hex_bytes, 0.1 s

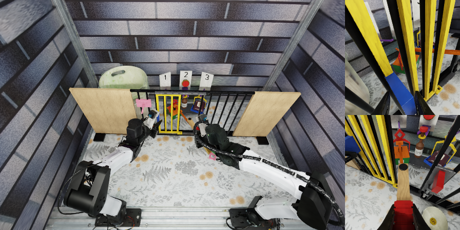R 126 670 461, -36 47 81, 91 0 41, 23. L -70 687 540, 51 21 83, 81 19 -55, 34. Camera 886, 1 77 64, 100 -1 0

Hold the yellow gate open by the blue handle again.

7FB800804800800800FFF800800800800800800A59
